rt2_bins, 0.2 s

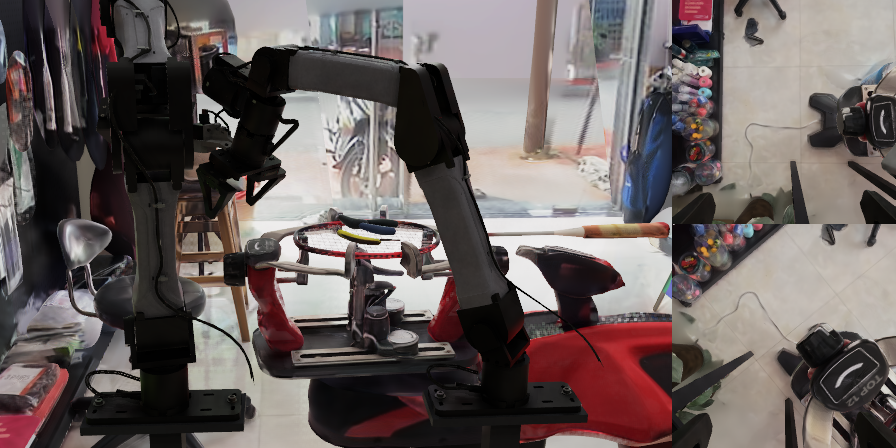R 265 153 1159, 26 32 -91, 78 -63 0, 91. L 275 275 1250, 49 1 -87, 1 -100 -1, 92. Camera -967 62 1501, 95 -6 -29, -6 -100 1

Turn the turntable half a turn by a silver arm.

0 128 128 128 128 128 128 0 128 128 128 128 128 128 0
